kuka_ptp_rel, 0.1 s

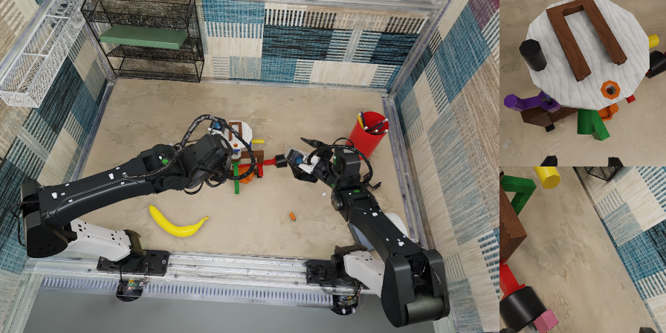R joints 13 58 26 12 -25 -52, 309 -159 180, 72 60 -35, 65 -41 64, 73. L joints -61 73 69 -48 -27 -33, 232 59 246, 66 -25 -70, -32 -95 4, 31. Camera -184 -28 946, 49 1 -87, 6 -100 2

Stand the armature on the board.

R: PTP_REL {A1 -0.88, A2 -0.19, A3 0.53, A4 -2.08, A5 1.11, A6 2.81}
R: GRIP(74.3)
L: GRIP(31.3)
